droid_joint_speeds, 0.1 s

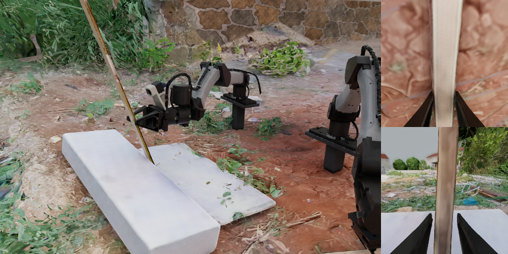R joints 37 171 140 37 26 -3, 638 98 240, 98 20 9, 20 -98 2, 46. L joints 50 145 93 -44 -14 -107, 238 637 14, -24 9 -97, 40 92 -1, 38. Camera 905 1028 550, -41 -85 -33, -90 44 0

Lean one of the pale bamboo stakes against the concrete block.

[0.01, -0.15, -0.49, 0.18, -0.04, -0.01, 0.37, -0.05, -0.27, -0.07, -0.09, -0.12, 0.04, 1.00]
